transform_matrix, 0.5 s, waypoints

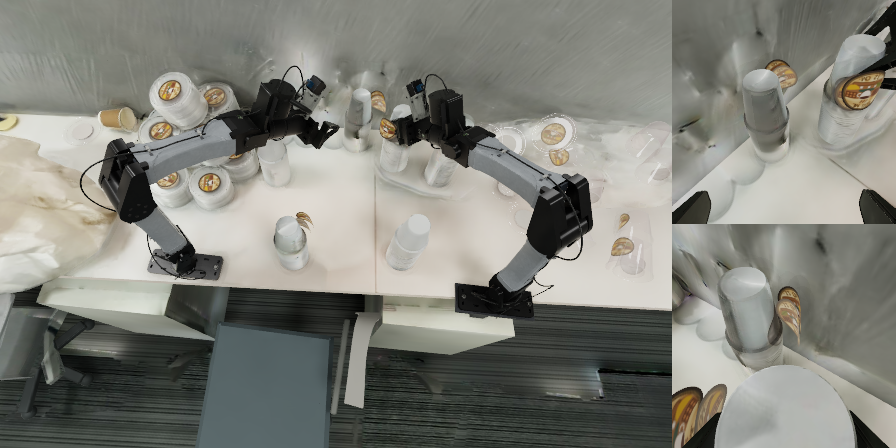R 411 -122 224, 68 51 -53, 60 -80 -1, 67. L 351 84 269, 64 -62 -46, -70 -71 0, 91. Camera -272 -4 984, 42 3 -91, 11 -99 2
right matrix: 0.426 0.600 0.677 0.411 0.314 -0.800 0.511 -0.122 0.848 -0.005 -0.529 0.224; gripper: 0.067
left matrix: 0.327 -0.699 0.635 0.351 -0.320 -0.715 -0.622 0.084 0.889 0.000 -0.458 0.269; gripper: 0.091

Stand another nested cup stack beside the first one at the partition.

right matrix: 0.382 0.582 0.718 0.453 0.274 -0.813 0.514 -0.125 0.883 0.001 -0.470 0.241; gripper: 0.040
left matrix: 0.349 -0.711 0.610 0.276 -0.358 -0.703 -0.615 0.111 0.866 -0.004 -0.500 0.259; gripper: 0.092
